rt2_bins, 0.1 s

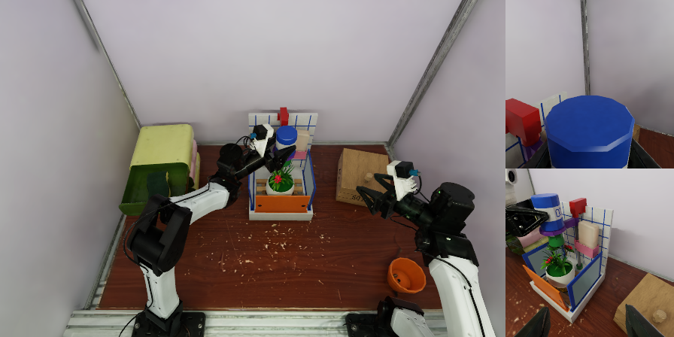R 300 -252 307, 79 57 -22, 58 -81 -1, 68. L 438 -31 329, 50 -85 18, -86 -51 -1, 60. Camera -117 54 883, 63 2 -78, 1 -100 -1

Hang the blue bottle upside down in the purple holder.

0 128 128 128 128 128 128 60 128 128 128 128 128 128 104
